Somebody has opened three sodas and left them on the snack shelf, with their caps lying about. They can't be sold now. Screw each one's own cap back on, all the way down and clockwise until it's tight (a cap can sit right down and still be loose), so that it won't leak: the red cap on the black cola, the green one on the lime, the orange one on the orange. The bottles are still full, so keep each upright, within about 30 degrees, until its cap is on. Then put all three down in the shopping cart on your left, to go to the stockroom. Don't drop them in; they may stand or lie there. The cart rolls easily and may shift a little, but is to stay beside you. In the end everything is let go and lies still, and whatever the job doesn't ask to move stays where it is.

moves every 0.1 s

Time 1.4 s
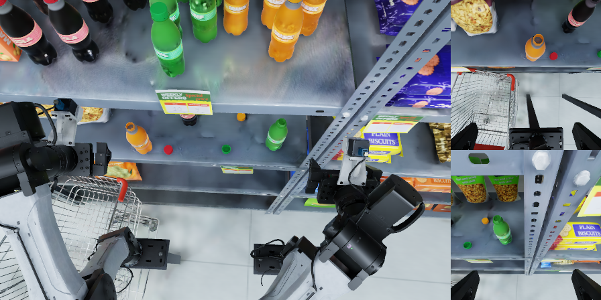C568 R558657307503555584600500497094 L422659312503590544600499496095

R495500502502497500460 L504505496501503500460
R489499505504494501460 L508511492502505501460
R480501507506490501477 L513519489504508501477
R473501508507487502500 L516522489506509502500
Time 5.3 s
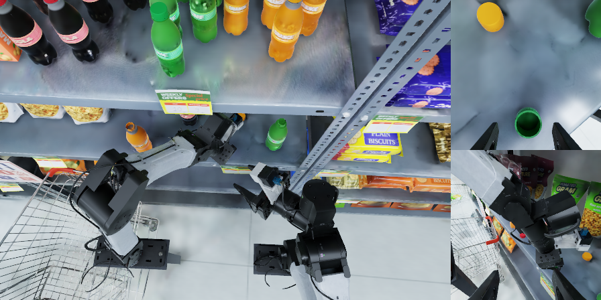C568 R508671303424526559561500579055 L499725344533588536574500432055

L505510501
L502510500
L500510500
L497510498499498500500
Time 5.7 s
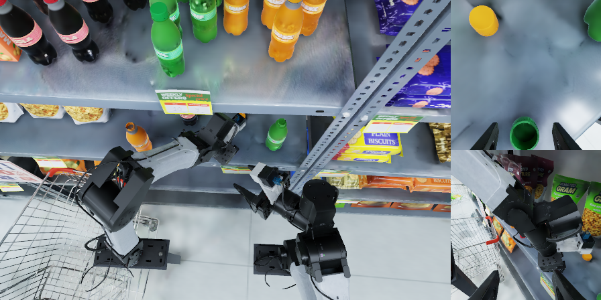C568 R508671303424526559561500579055 L501726345534587537573500432055

L495510496
L495509495498498502500
L494509494498498502500
L494509494498498502500
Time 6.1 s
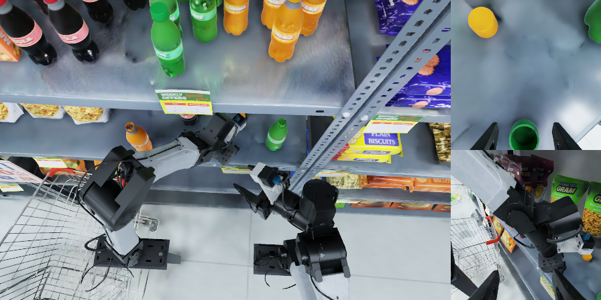C568 R508671303424526559561500579055 L502727345534586537573501432055

L494508495497498501500
L494507495498498501500
L496505497
L497503498
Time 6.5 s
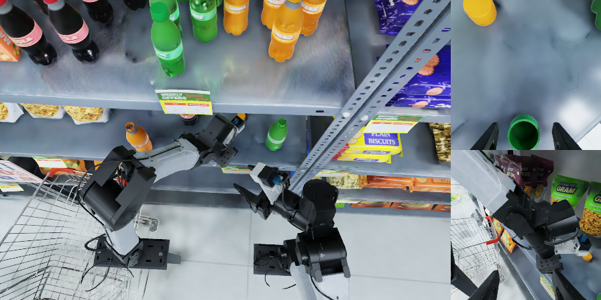C568 R508671303424526559561500579055 L500729344532588536574500433055

hold
hold
hold
L500499501500500500462
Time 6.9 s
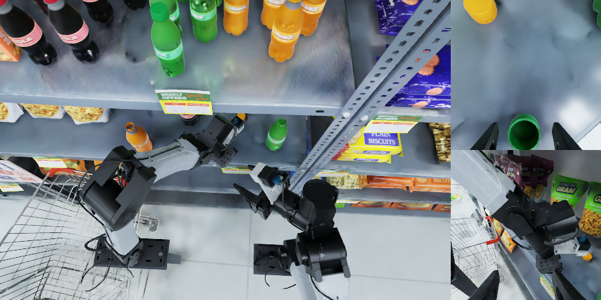C568 R508671303424526559561500579055 L500729344532588536574500433046

L500499501500500500462
L500499501500500500479
L501499500500500500489
L501499500500500500489
L501499500500500500488
R497497499501498502500 L504489497497498492490
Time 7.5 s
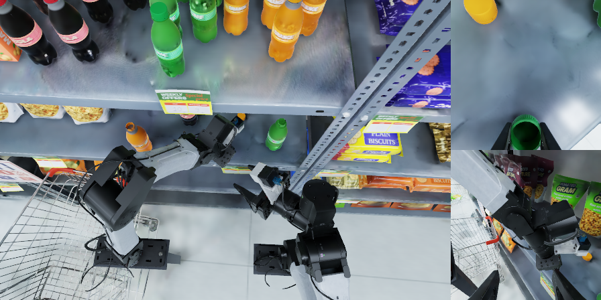C568 R508671303424526559561500579055 L500729344532588536574500433028

R494493499503496504500 L509479493494497485490
R491491498504493506500 L511464486490494475490
R489489497506492508500 L511451480489492468490
R489489496506490509500 L507443472486491462490
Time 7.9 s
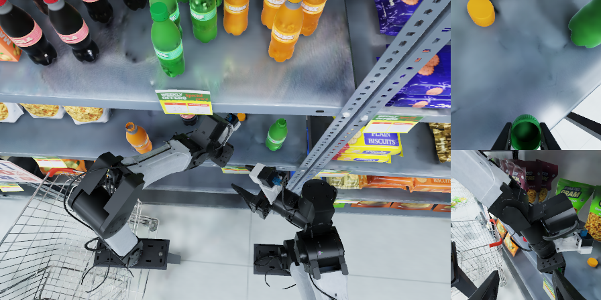C568 R506671302420522556557501582055 L501722340546583531577480440028

R489489495506490509500 L507442466485491459490
R491487493506489509500 L505444461482492457490
R491486492506489509500 L504444459481492456490
R493487492506489509500 L502441460479494456490
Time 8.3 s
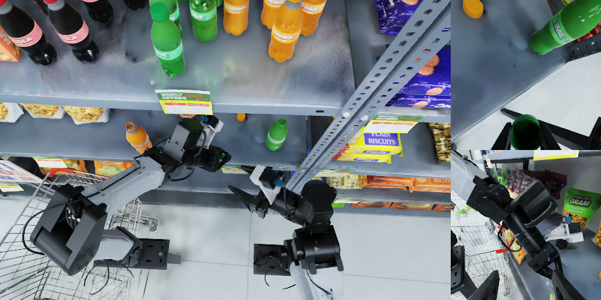C568 R504670302414514549550501587055 L499708329571566525569442457028

R493488491506488509500 L501438460479495456490
R496489492506489508500 L497435461479496456490
R497489492507490507500 L493434459478498456490
R497490496506492506500 L488435461479499459490
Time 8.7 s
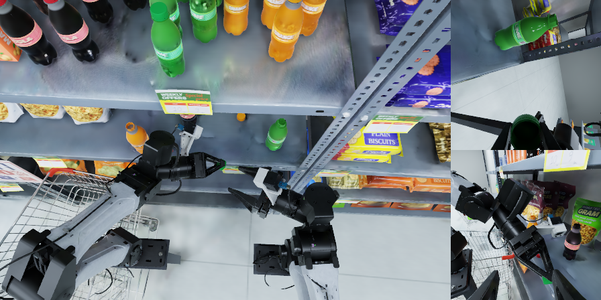C568 R504669300410505543543500590055 L495692318590539522543412479028

R497491499506494505500 L485435463480500461490
R492493503504496504500 L486441467484502466490
R488495507503497503500 L487447470486503471490
R480498505500496502500 L490458474490504478490
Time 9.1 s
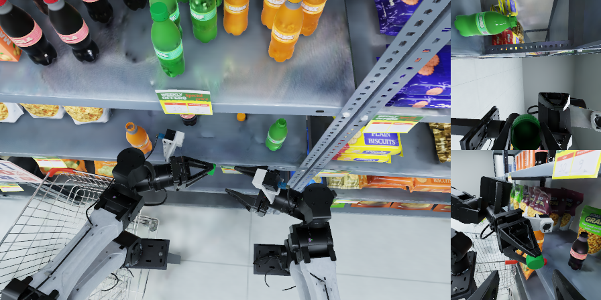C568 R501668300407501536536498593055 L490677310597512522513401497028

R477500503498495502500 L492466478493504483490
R484500504 L496478484496504489490
R494498506 L498487490498504493490
R500496507501503501500 L499493493500503496490
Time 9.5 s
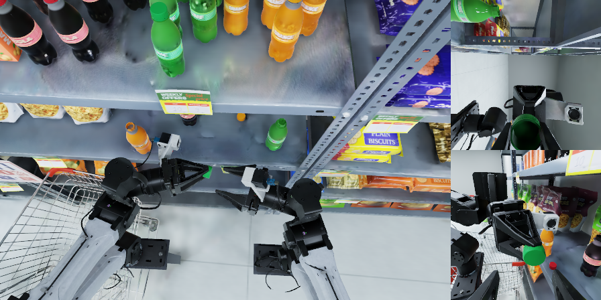C568 R496669300405501531531500595055 L489671306598503520502400503028

R500496505 L499495494502502498490
R500497504 L499496495503502499490
R500498504 L499497496503502499490
R500498504 L499497496503502499490
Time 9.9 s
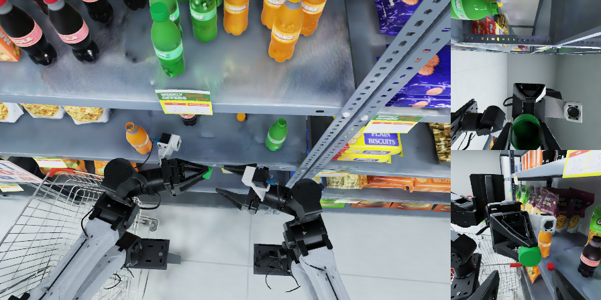C568 R496669300405501532532500595055 L488671306598502519502400504028

R500499503 L499497497503501499490
R500498501 L500497498
R500498500 L500498499
R500498499
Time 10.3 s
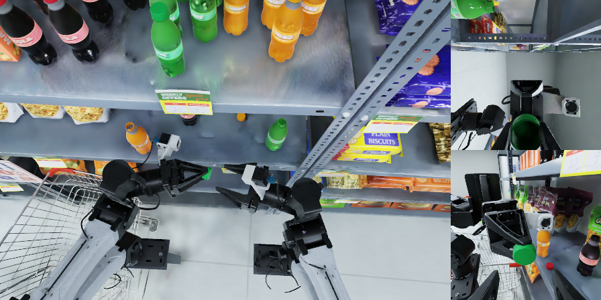C568 R496669301406501533533501594055 L488670305598501518501400501028

R500498499
R500498499
R500498499
R500498499
R500498499
R500498500
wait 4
R497497503501502500500
R494497507502504501500
R489499508502503501500
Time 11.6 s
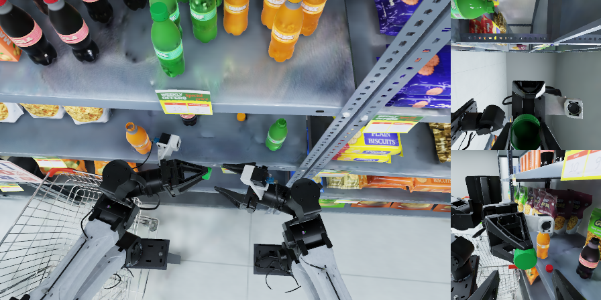C568 R495668301406500533533499594054 L488670305598501518501400501028

R486502509
R485504509500502500500
R485503507500502500500
R488502506500501500500
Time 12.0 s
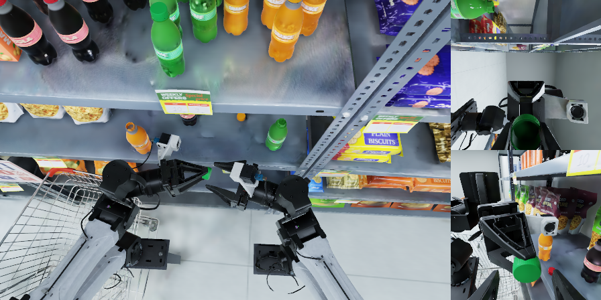C568 R489669303405501532532501595054 L488670305598501518501400501028

R491501505
R495498504
R498497503
R499497502
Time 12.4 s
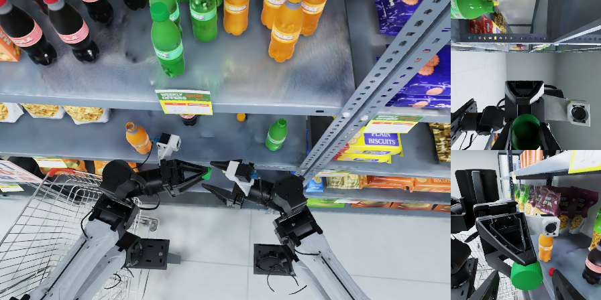C568 R488670303406501533533501594054 L488670305598501518501400501028

R499497502
R499498501
hold
hold
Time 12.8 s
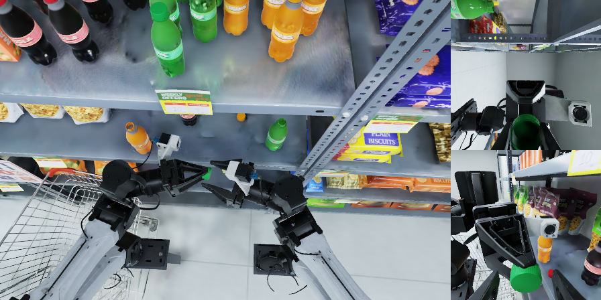C568 R488669304406500533533500594054 L488670305598501518501400501028

R500500501500500500462
R500500501499500500462
R500500500499500500479
R500500500499500500489
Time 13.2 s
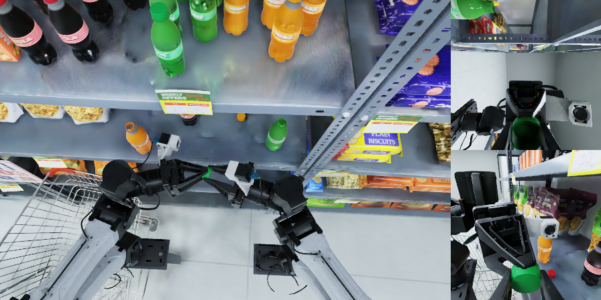C568 R488669304406500533533500594028 L488670305598501518501400501028

R500500500499500500489
R500500500499500500489
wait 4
L500501500500500500534
L500501500500500500534
L500500500500500500524
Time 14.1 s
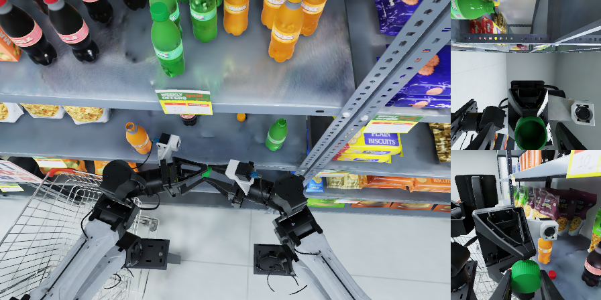C568 R488668304406500533533501594028 L488670305598501518501400501061

R501503500
R501504500
R500504500
R508515494498498494490 L492498502506500501500
R516526489496497489490 L484497504512500502500
R521530488498498483490 L483501517520497505500
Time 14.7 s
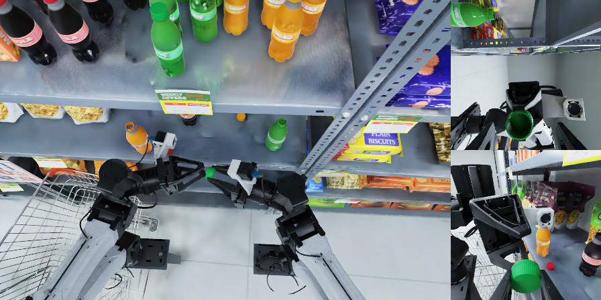C568 R491672304407506535535502594028 L485670308598501521502400496061

R519528485500497479490 L487505525526495508500
R512524481503493473490 L501513532532495512500
R508527480502491468490 L511520539535494515500
R509529477502489464490 L520521541540493518525
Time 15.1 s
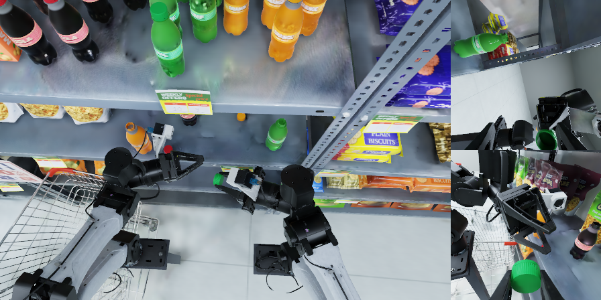C568 R494674300409526533531489594028 L486680317596508526515404476067

R512534477502488461490 L526518543544492519525
R518534477502487460490 L528514543547491520513
R523532478502486459490 L529513544548490520500
R529528479502485459490 L530513541547489521500
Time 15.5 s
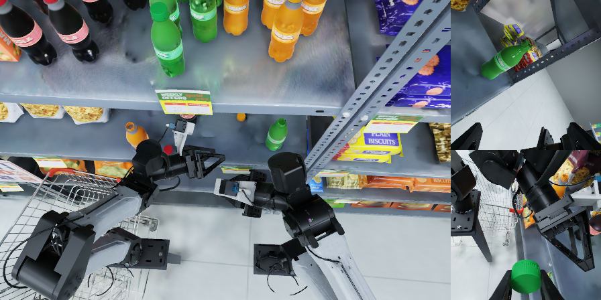C568 R497679296421557525515478597028 L496693326593519533534422447086

R532525480502484459490 L532512539546489521500
R537523481502484460490 L533511535545489522500
R540520482502483460490 L534511534543488522500
R543515484502483461490 L535512531540489521500
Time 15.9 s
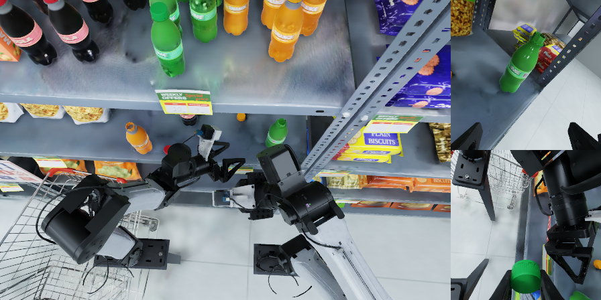C568 R504682293442579518495474597028 L507702330587525542549452427086

R543511486502482462490 L536513529537490520500
R541508488501483466490 L535509529532491516500
R538506489500485469490 L533505528528492513500
R531504491499488476490 L528497527522493508500
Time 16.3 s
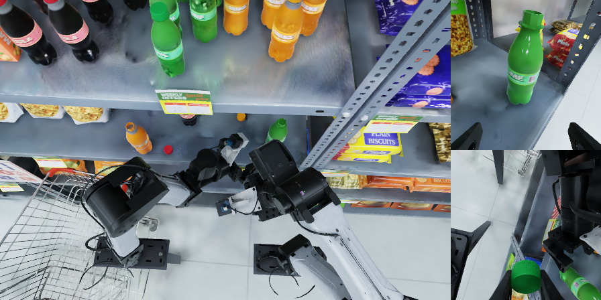C568 R514683292471595514471478593028 L521711335580528554558488419086

R524502492498490481490 L525493525517494504500
R517502492497493488490 L515491518511496501500
R512503492497495492490 L508492512507497500500
R509503491497496495490 L503494507504498499500
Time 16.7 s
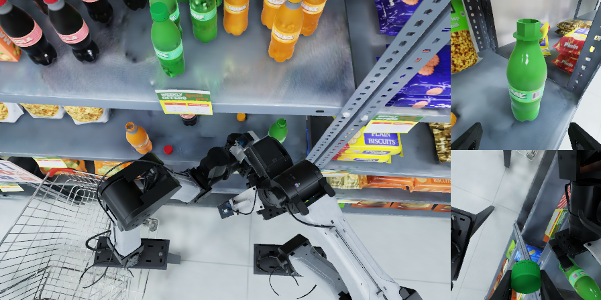C568 R518683292481597512464482592028 L525710339577525558560499420086

R506502492497497497490 L503495505503498498500
R505502492497497498490 L504495505502499498500
R504501492497498498490 L504495504502499498500
R503501493497498498490 L504496504
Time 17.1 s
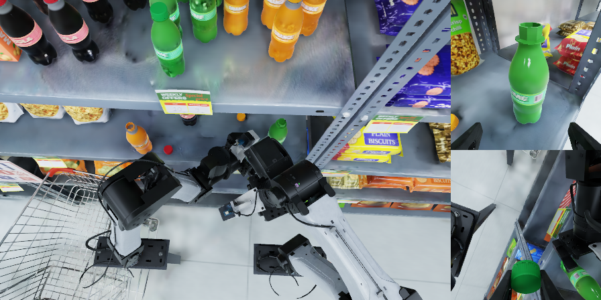C568 R519684292482598511463483591028 L525710340577524559561500421086

R502501495 L502497502
R501500497
hold
hold
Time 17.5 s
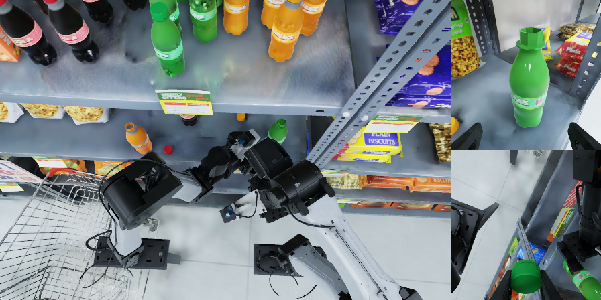C568 R519684290484598509461485591028 L526709341577522560561500421086

hold
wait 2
L506499503501500498500
L511498507503499496500
L517500510504499495500
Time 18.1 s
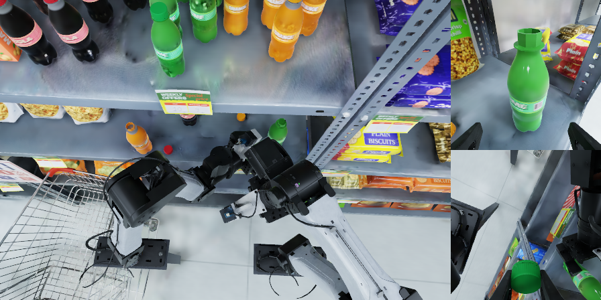C568 R519684290484598509461485591028 L528709342577520560561500421086

L520501512504500494500
L520501514504500494500
L520501516504500493500
L518501515504499494500
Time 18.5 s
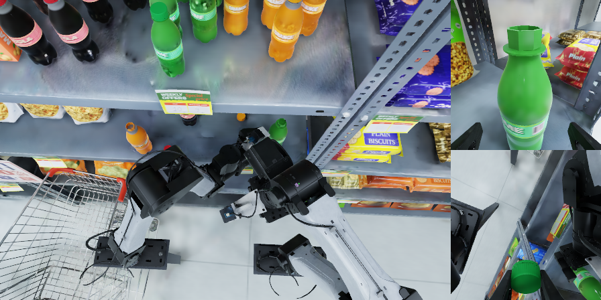C568 R519684290484598509461485591028 L535712346578514561561500421086

L517502514504499494500
L513502511503500496500
L510501509502500496500
L505500505
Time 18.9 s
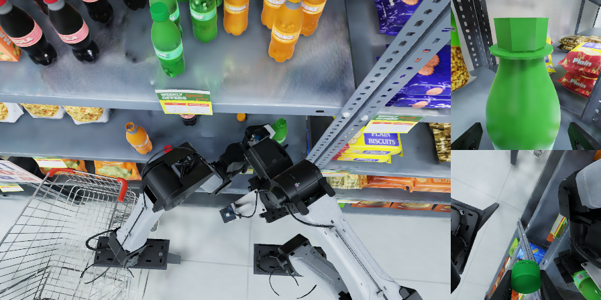C568 R519684290484598509461485591028 L540713350579509561561501421086

L502499503
L500500501499500499460
L499500501499500499460
L499500501499500500472
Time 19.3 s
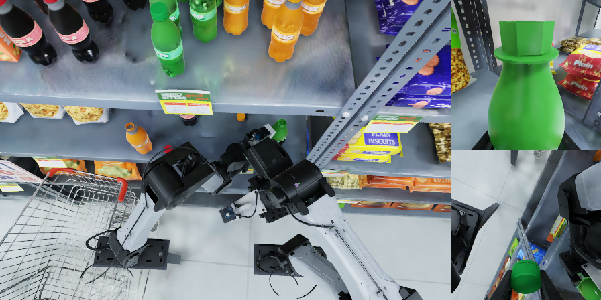C568 R519684290484598509461485591028 L540713350578508562562501421053

L500501500499500500488
L500501500499500500488
L500501500499500500489
R497501500500498501490 L501492495500504500490
R495501500500495501490 L502483490501508500490
R493502499499493501490 L495479475501514501490
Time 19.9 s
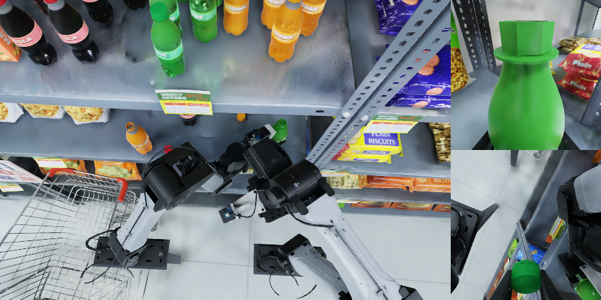C568 R518684290483598508460485590028 L540713349580509560560500420052

R493502498499492501490 L490475460501519501490
R493502497498492501490 L481476445502522502490
R494501496498492501490 L478476439503524502490
R495500494498491500490 L472477433504525501490
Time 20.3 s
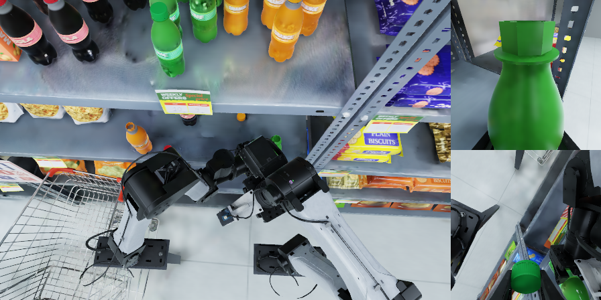C568 R516684290481598505453486587028 L533713333589517543544499410052

R497499491499491500490 L468479431505526501490
R500497491500491500490 L462486433505525501490
R503496492500492500490 L458493437504523501490
R502494498501494500490 L460497442504521501490
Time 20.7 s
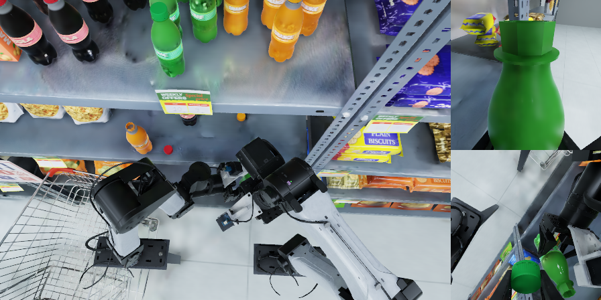C568 R515684289481598504447486584028 L520715315594525524526497403052

R499494504501495501490 L463498445504519500490
R496499509500496500490 L476494449505519499490
R493505511498496499490 L485492452505519498490
R495512507498497498490 L497487460507518496490
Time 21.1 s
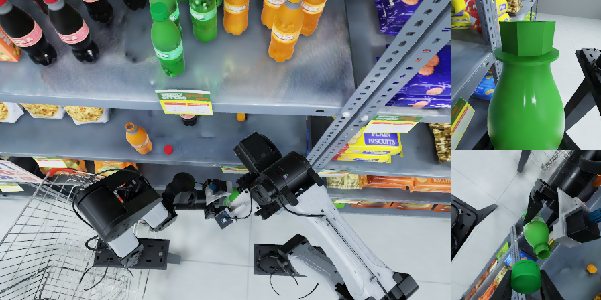C568 R513683291480598503443486581028 L508720299594532508510493401052

R498514502498498499490 L504486465507517495490
R501511499 L505486475506513495490
R503510497 L504485484506510495490
R502506497 L501486491505506495490
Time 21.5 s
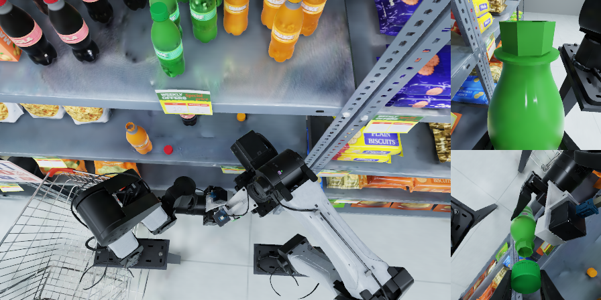C568 R512685292480598503442486580028 L509720293595532499501494400052

R503505497 L501485493505505495490
R503505496 L501486494505504495490
R504505496 L501486494505504495490
R503504497 L501487495504504495490
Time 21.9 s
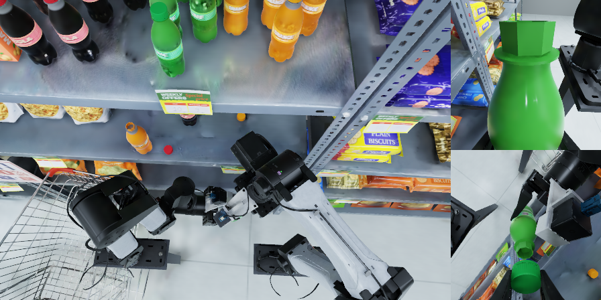C568 R512686292480598502442487580028 L509719293595531499500496400052

R502502498 L501491497503503496490
R502501499 L501493498503502497490
L501495500
L500497501
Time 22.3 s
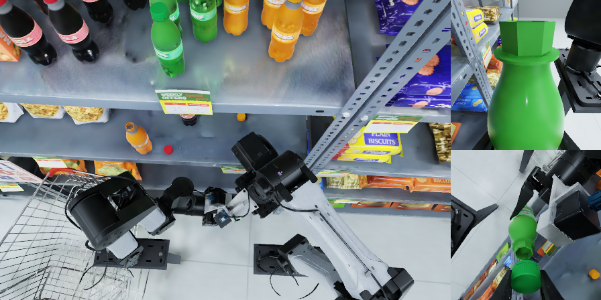C568 R513686291481598502441487580028 L509717292596528496497498400052

L500498502
L500500501
hold
hold
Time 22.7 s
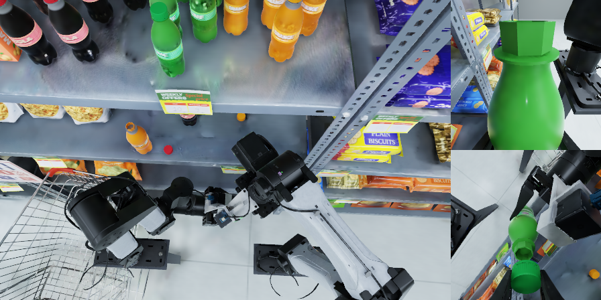C568 R513686291481598502442487580028 L509716292596527496496499400052

hold
L500502501
L500502501
R499503500 L500502501
R498505501501500500490
R498508501
R497508502
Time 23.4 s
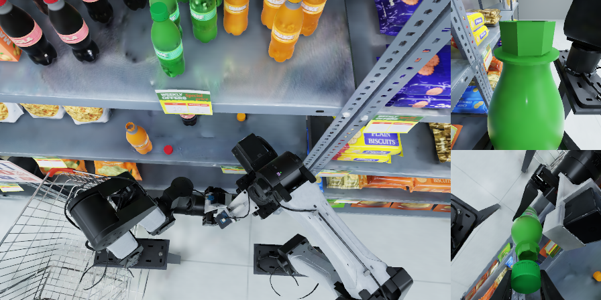C568 R513689291482598500441489580028 L509716292596527496496499400052

R496507504
R494507504
R494507505
R494507504
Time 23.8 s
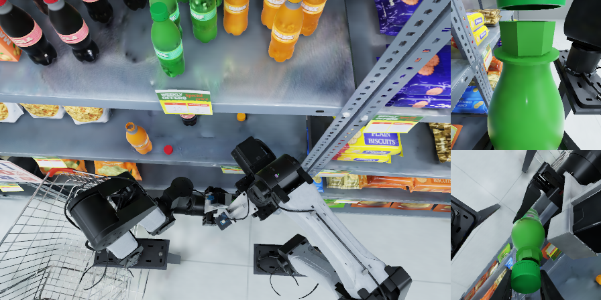C568 R513691291482598500441489580028 L509716292596527496496499400052

R494507504
R494508503
R496508502
R498507501500501499490
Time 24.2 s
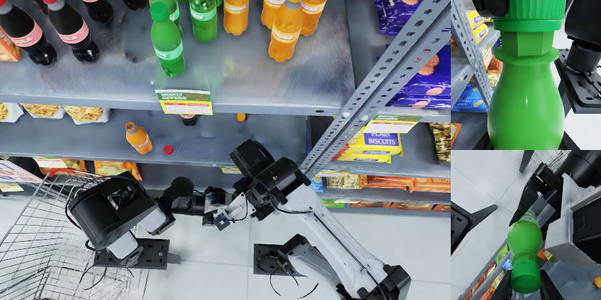C568 R512694291480598502441487580028 L509717292596528496497499400052

R499504501
R500502501
R500502501
hold
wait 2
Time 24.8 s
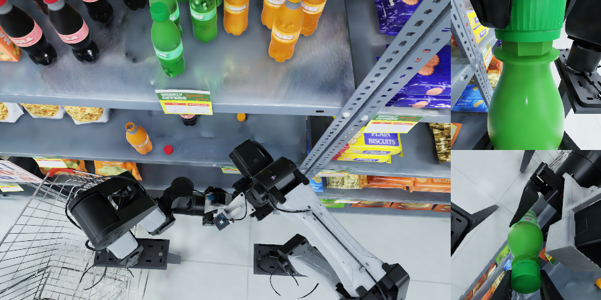C568 R512694291481598501441488580028 L509717292596528497497499400053

hold
hold
hold
R500505501
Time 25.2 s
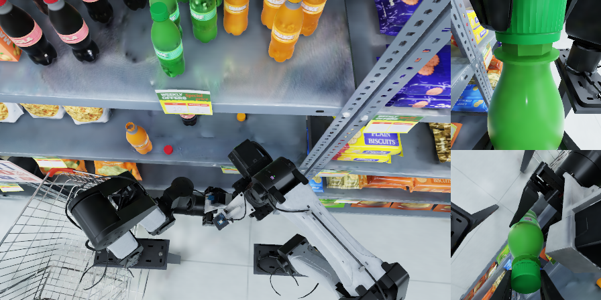C568 R512695291481598501441488580028 L509717292596528497497499400053

R500510501
R500510501499507500490
R500507500498514500490 L501496500
R500503500495531500490 L502492501502500497490
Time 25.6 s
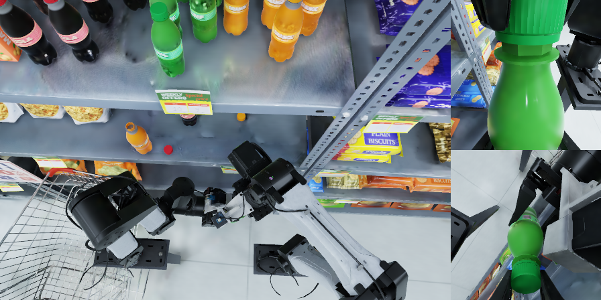C568 R512697291482598502448489585028 L508719292595530496497496400053

R500502500491546500490 L502491501503501497490
R500502500489558501490 L502492501503501497490
R500502499487564501490 L502493501502501497490
R500502499486568500490 L502494500
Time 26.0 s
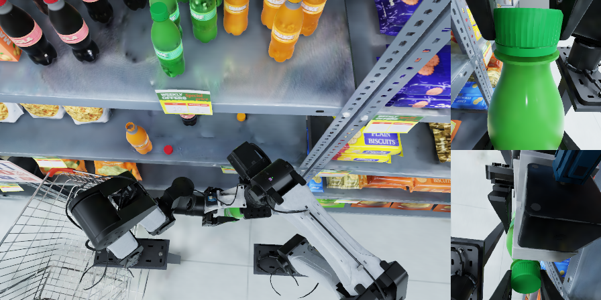C568 R511697292482598502490496599028 L509718292596529497497498400053

R500501499486569500490 L501495500
R500501500486570500490 L501497499
R500501500486570500490 L501497499
R500501500486571500490 L501497499
